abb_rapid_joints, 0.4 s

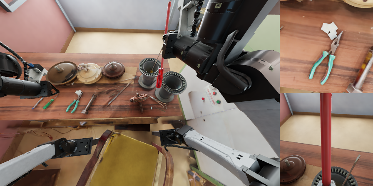R joints 26 66 78 -31 13 8, 343 -186 404, 93 19 -32, 18 -98 -6, 8. L joints 9 74 67 -64 1 4, 273 349 182, 32 3 -95, 9 -100 0, 29. Camera 53 -57 588, 41 -8 -91, -9 -99 5
T_ROB_R: MoveAbsJ [25.8,65.9,78.1,-31.3,13.0,8.4], vmax, fine, tool0;
T_ROB_R: g_MoveTo 8.2;
T_ROB_L: MoveAbsJ [9.3,74.1,66.8,-64.0,1.3,3.7], vmax, fine, tool0;
T_ROB_L: g_MoveTo 28.9;

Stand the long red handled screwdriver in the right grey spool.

T_ROB_R: MoveAbsJ [4.5,46.3,59.1,-3.7,0.1,-0.6], vmax, fine, tool0;
T_ROB_R: g_MoveTo 0.0;
T_ROB_L: g_MoveTo 29.7;
